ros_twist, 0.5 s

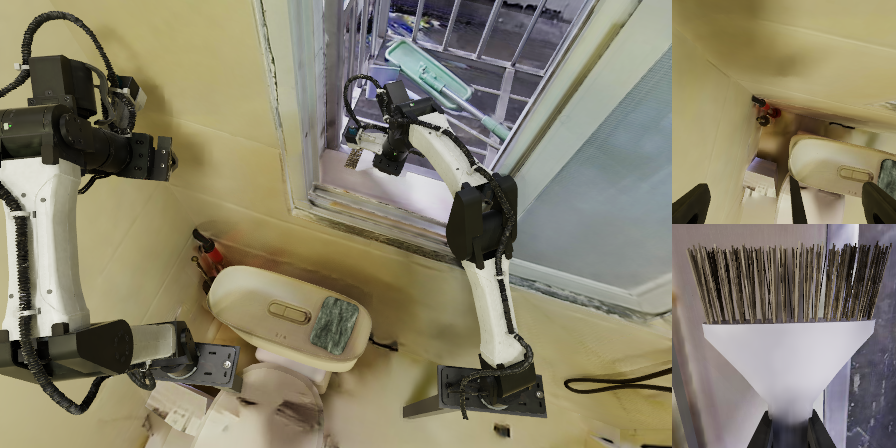R 486 -73 57, 21 15 -97, 95 -28 17, 19. L 276 351 308, 50 -2 -87, -2 -100 1, 94. Camera -102 3 869, 46 3 -89, 9 -100 1

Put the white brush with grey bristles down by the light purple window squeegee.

right_twist: {linear: {x: 0.002, y: 0.048, z: -0.026}, angular: {x: 0.04, y: 0.01, z: -0.05}}
right_gripper: {position: 0.000}
left_twist: {linear: {x: 0.000, y: 0.000, z: 0.000}, angular: {x: 0.00, y: 0.00, z: 0.00}}
left_gripper: {position: 0.094}
